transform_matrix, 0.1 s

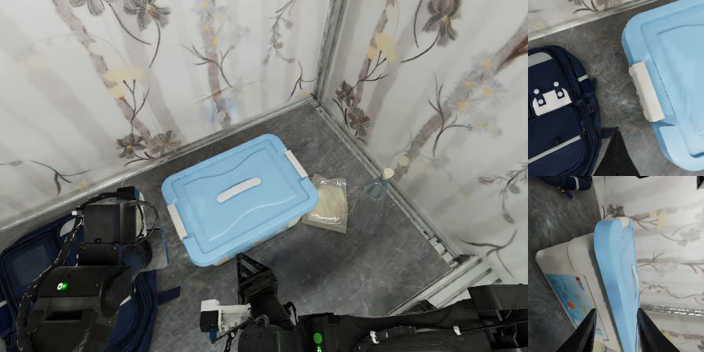R 284 -35 188, 96 2 -26, 26 -18 95, 45. L 407 110 222, 49 -16 -86, -31 -95 0, 0. Camera 145 -9 787, 44 -24 -87, -48 -88 0
right matrix: 0.024 0.263 0.965 0.284 0.983 -0.179 0.024 -0.035 0.179 0.948 -0.263 0.188; gripper: 0.045
left matrix: 0.815 -0.309 0.491 0.407 -0.264 -0.951 -0.162 0.110 0.517 0.003 -0.856 0.222; gripper: 0.000

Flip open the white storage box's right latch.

right matrix: 0.136 0.308 0.941 0.291 0.938 -0.347 -0.022 -0.070 0.320 0.886 -0.336 0.201; gripper: 0.000
left matrix: 0.830 -0.267 0.489 0.420 -0.232 -0.964 -0.133 0.073 0.507 -0.003 -0.862 0.220
